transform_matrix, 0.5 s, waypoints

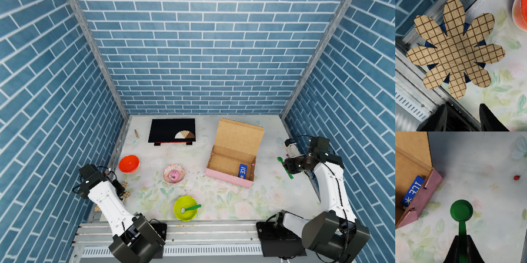R 248 -357 181, 45 12 -88, 25 -97 -1, 11. L 118 429 134, 15 15 -98, 76 -65 2, 41. Camera -135 77 889, 64 -2 -77, -1 -100 1
right matrix: 0.855 0.253 0.453 0.248 0.220 -0.968 0.125 -0.357 0.470 -0.007 -0.883 0.181; gripper: 0.011
left matrix: 0.636 0.758 0.146 0.118 0.744 -0.652 0.146 0.429 0.206 0.016 -0.978 0.134; gripper: 0.041

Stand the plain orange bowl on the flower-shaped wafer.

right gripper: 0.000
left matrix: 0.352 0.925 0.142 0.274 0.936 -0.348 -0.054 0.458 -0.001 0.152 -0.988 0.107; gripper: 0.033
